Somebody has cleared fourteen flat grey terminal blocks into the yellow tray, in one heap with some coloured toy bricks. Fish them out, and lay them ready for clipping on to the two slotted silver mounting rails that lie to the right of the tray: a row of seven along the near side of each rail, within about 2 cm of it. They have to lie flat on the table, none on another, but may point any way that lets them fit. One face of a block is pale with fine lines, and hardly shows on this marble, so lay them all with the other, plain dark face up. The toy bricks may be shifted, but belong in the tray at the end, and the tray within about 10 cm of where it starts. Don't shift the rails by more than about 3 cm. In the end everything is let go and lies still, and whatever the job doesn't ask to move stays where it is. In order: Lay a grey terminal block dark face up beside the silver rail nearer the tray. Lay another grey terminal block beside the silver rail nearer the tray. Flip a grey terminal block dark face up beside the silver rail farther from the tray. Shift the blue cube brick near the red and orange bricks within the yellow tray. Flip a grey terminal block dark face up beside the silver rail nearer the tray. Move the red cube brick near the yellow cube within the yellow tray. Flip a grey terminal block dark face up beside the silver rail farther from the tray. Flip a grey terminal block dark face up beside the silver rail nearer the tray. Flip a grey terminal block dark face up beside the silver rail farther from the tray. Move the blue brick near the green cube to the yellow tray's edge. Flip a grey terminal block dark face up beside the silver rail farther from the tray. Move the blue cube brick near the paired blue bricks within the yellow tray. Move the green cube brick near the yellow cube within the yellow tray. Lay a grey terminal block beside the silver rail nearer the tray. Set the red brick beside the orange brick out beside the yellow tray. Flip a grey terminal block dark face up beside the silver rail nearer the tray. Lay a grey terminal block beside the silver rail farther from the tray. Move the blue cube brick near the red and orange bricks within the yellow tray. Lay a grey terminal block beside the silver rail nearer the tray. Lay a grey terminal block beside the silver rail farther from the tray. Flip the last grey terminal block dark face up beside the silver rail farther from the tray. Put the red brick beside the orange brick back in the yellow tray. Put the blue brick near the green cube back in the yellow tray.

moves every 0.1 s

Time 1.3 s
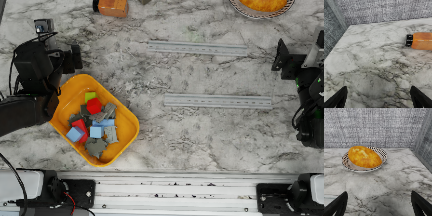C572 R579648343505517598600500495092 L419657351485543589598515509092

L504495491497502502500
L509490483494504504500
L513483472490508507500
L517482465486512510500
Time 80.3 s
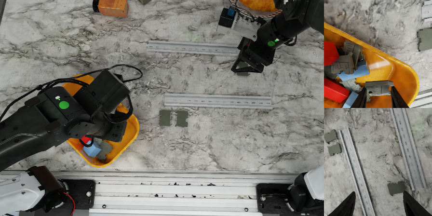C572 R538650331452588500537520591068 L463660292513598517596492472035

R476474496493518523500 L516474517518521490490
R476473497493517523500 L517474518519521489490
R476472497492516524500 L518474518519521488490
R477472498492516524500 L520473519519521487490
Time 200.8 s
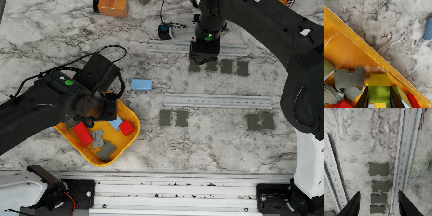C572 R516659341488599502510499600054 L452670304499598519600501502028

L502502504503498500490
L501501504503498500514
L501502504503499500511
L501501504503499500508
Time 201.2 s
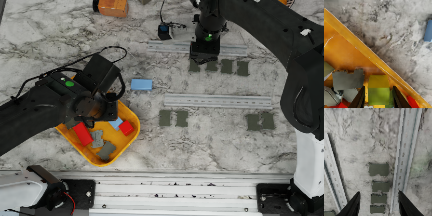C572 R516659341488599502510499600054 L453671305499598520600500503039

L501499503
L500499502
hold
L499495499
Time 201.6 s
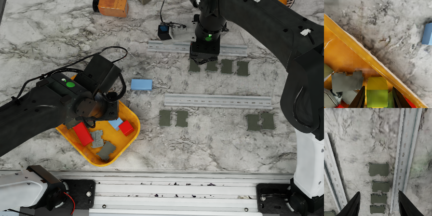C572 R516659341488599502510499600054 L453671306499598522600500504039

L499492497
L499485496
L500478495
L497471498
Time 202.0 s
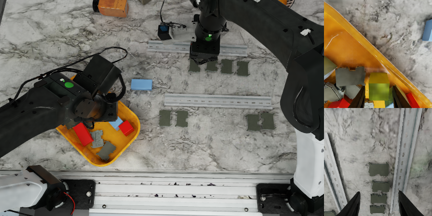C572 R516659341488599502510499600054 L453668304498598521600501504039

L494468501
L487471504495505499505
L482474505490511498505
L480478506485516496500
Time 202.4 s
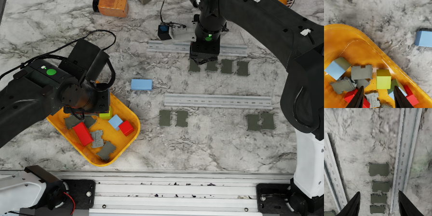C572 R516659341488599502510499600054 L449660308500598520600500502043

L483482502481521494500
L486485499479525493500
L487485498479526492500
L487484497480526491500
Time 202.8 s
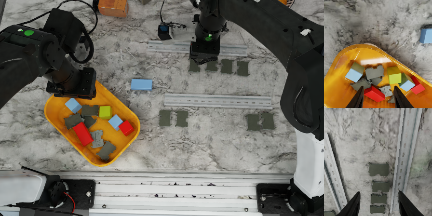C572 R516659341488599502510499600054 L442656313505600503599496486043

L487483497480526490500
L493486493487543490500
L499490490494561489500
L503492486500574488500
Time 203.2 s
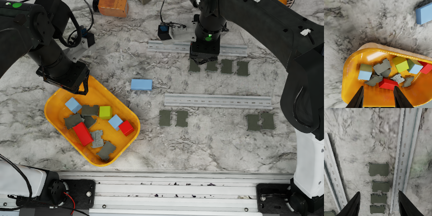C572 R516659341488599502510499600054 L439654314508599489586488450043

L504493490503581487500
L504493494505583486500
L504493496506585485500
L504497496504562488500
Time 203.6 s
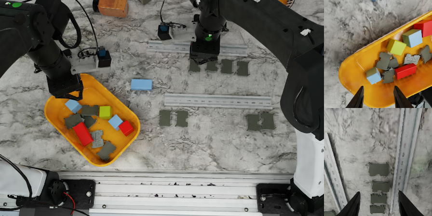C572 R516659341488599502510499600054 L438653313508599488526486405043

L504500496502539491500
L504503496500520493500
L504506496499511494500
L504507495498506495500
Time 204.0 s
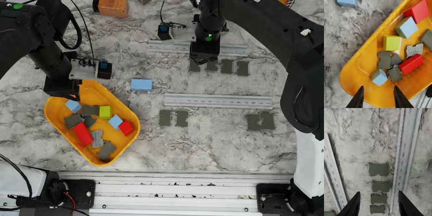C572 R516659341488599502510499600054 L438655313508599488503488401043

L504504496498503495500
L504502496498502495500
L504500496497501496500
L504500495497501496500
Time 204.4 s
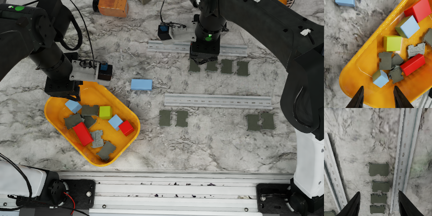C572 R516659341488599502510499600054 L438655313508599488501488401043

L504500495497501496500
L504499495497501496500
L504499495497501496500
L503499495497500497500
L501499496
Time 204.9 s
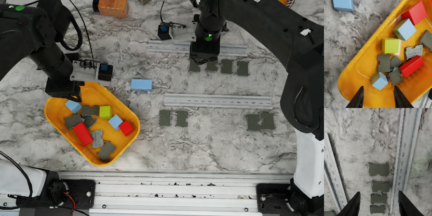C572 R516659341488599502510499600054 L439656312511598487500487401043

L500499497
hold
hold
hold
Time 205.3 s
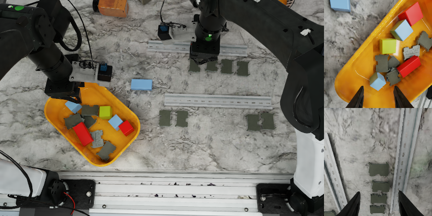C572 R516659341488599502510499600054 L439655311512598485500485401043

hold
hold
L500513495502498497500
L500524489502495495500
L501523489502496495500
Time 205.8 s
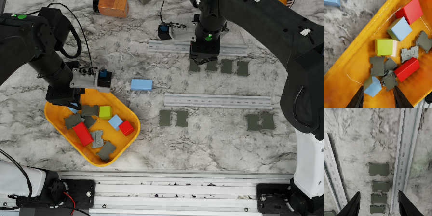C572 R516659341488599502510499600054 L438661307514597481502481402043

L504519498505497496500
L507516507508498496500
L506517506507498497500
L506516505506498498500
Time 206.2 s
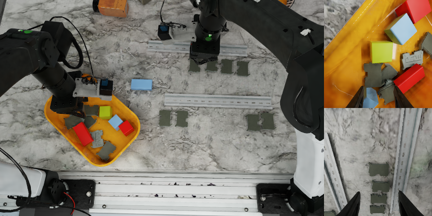C572 R516659341488599502510499600054 L439667305517597482503482402043

L506513507506498499500
L506512506505499499500
L505511505504499499500
L505509504504499499500
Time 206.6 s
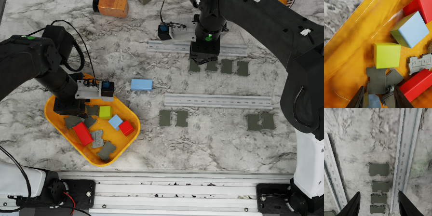C572 R516659341488599502510499600054 L439670306517597485504485401043

L505509503503499499500
L505510502
L506510502
L505509501
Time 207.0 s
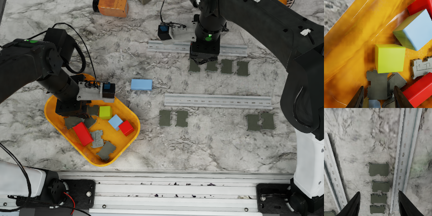C572 R516659341488599502510499600054 L439672306518597486504485401043

L505507502
L504504502
L504503502
L504503501
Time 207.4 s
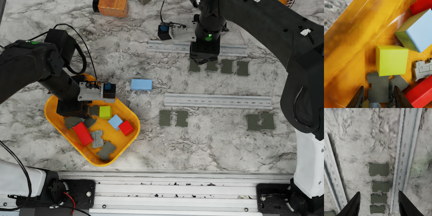C572 R516659341488599502510499600054 L440673306518598487504486401043

L504503500
L503502500
L502501501
hold
